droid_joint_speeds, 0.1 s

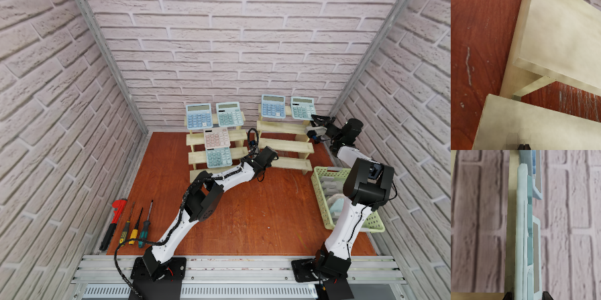R joints -24 129 97 34 -53 -90, 612 -382 245, 84 55 2, -2 1 100, 19. L joints -49 140 115 -19 -24 -53, 470 -126 79, 73 -23 -64, 7 -91 40, 0. Camera -48 60 799, 63 0 -78, 0 -100 1

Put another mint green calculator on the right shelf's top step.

[0.00, 0.00, 0.00, 0.01, 0.00, 0.05, 0.50, 0.00, 0.00, 0.00, -0.01, 0.01, -0.01, 1.00]
